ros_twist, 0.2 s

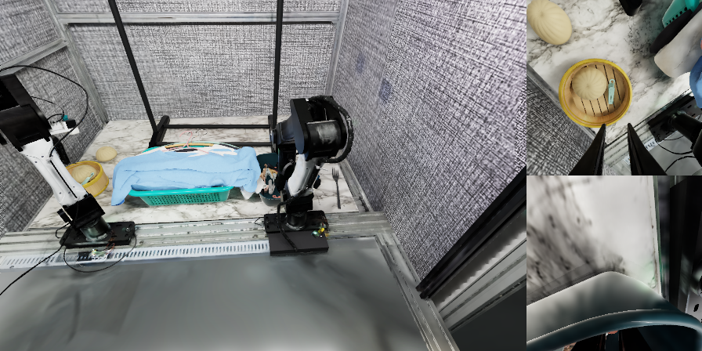R 123 -290 19, -14 -1 -99, -94 32 13, 13. L 207 449 157, 12 -25 -96, -56 -82 14, 26. Camera -496 -160 669, 75 -6 -66, -8 -100 0

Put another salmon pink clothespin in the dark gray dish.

right_twist: {linear: {x: 0.002, y: -0.010, z: 0.040}, angular: {x: 0.00, y: 0.00, z: 0.00}}
right_gripper: {position: 0.000}
left_twist: {linear: {x: 0.000, y: 0.000, z: 0.000}, angular: {x: 0.00, y: 0.00, z: 0.00}}
left_gripper: {position: 0.026}
